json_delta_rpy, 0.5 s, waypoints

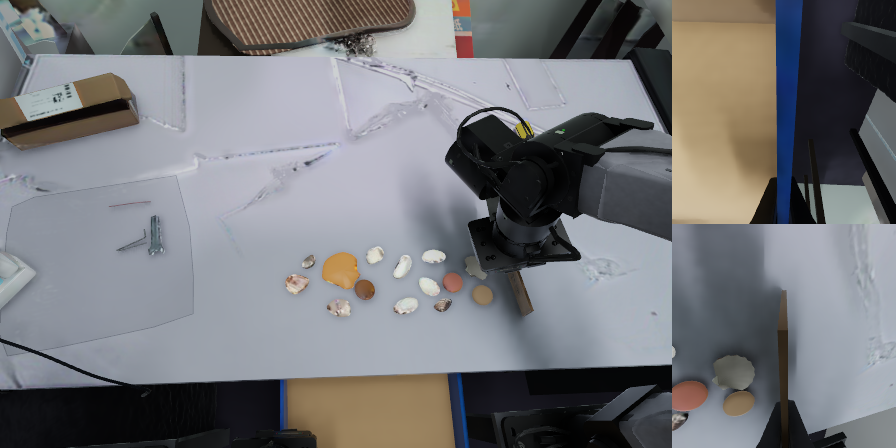R 235 -252 62, 3 -33 -94, 8 -94 33, 3. L 20 76 -62, 20 -6 -98, 4 100 -5, 7. Camera 67 23 560, 42 -6 -91, -7 -100 4

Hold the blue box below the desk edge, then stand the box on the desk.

{"right": {"position": {"x": -1.0, "y": 2.9, "z": -4.4}, "rotation": {"roll": -0.3, "pitch": 0.4, "yaw": 0.9}, "grip": 0.00}, "left": {"position": {"x": 5.3, "y": 19.2, "z": -12.9}, "rotation": {"roll": 3.5, "pitch": -0.4, "yaw": 0.3}, "grip": 0.00}}
